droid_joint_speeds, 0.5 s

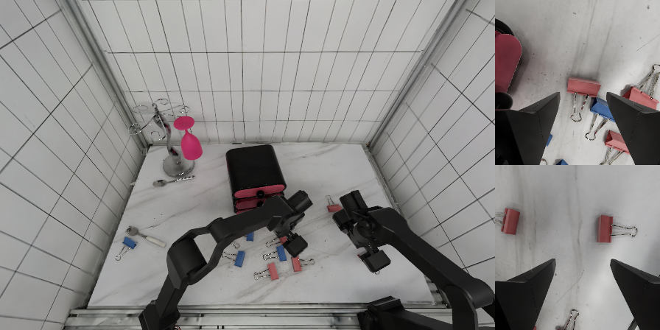R joints 14 73 47 -57 15 79, 219 -294 86, 17 -22 -96, -91 -41 -6, 69. L joints -54 121 92 -49 0 0, 261 -64 52, 13 -17 -98, -81 -58 -1, 59. Camera -41 58 802, 64 0 -77, 0 -100 0

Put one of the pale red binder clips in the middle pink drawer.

[0.00, 0.00, 0.00, 0.00, 0.00, 0.00, 0.21, 0.00, 0.11, -0.05, 0.15, 0.02, 0.01, 0.21]
